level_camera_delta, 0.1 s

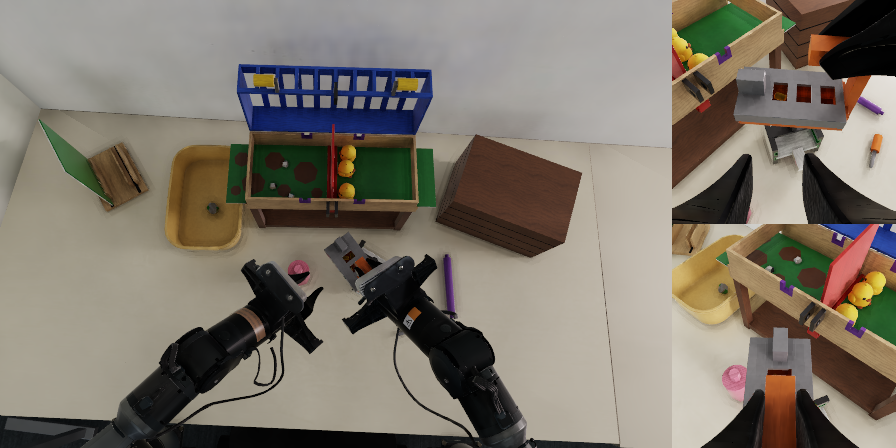R 72 710 128, -47 63 61, 80 1 60, 16. L -17 720 103, 59 63 51, 66 0 -75, 26. Camera 1002, 3 96 28, 100 -3 0

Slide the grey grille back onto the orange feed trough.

R514488528501512499484 L488492479502499493499
